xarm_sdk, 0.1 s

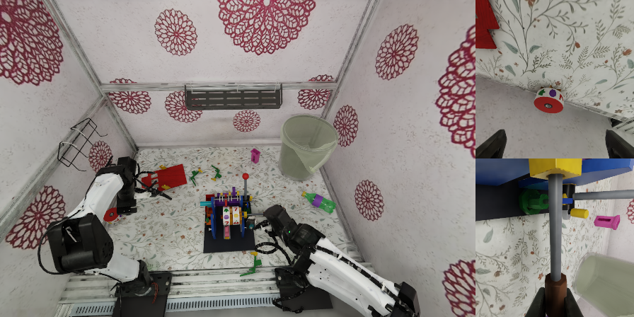R 210 -196 147, 71 13 -69, 70 -1 71, 17. L 285 406 147, 5 35 -93, -96 -25 -15, 90. Camera -116 -46 884, 65 -3 -76, -4 -100 0
right.set_servo_cartesian([210.1, -196.3, 146.6, 134.2, -5.6, 95.2])
right.set_gripper_position(150)
left.set_servo_cartesian([284.8, 406.5, 146.8, -171.0, 19.0, -72.5])
left.set_gripper_position(810)

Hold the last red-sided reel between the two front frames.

right.set_servo_cartesian([209.2, -194.4, 146.0, 134.9, -5.6, 95.6])
right.set_gripper_position(128)
left.set_servo_cartesian([291.0, 449.2, 135.5, -174.5, 25.6, -72.3])
left.set_gripper_position(813)
